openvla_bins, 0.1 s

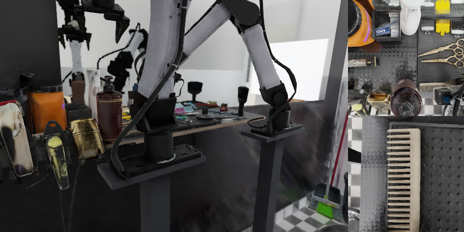R -78 33 740, -35 94 -4, -56 -17 81, 26. L -212 -228 628, -26 76 59, 85 -11 52, 92. Camera 220, 1 -98 -22

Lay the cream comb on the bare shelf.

128 119 127 129 126 133 56 128 128 128 128 128 128 255
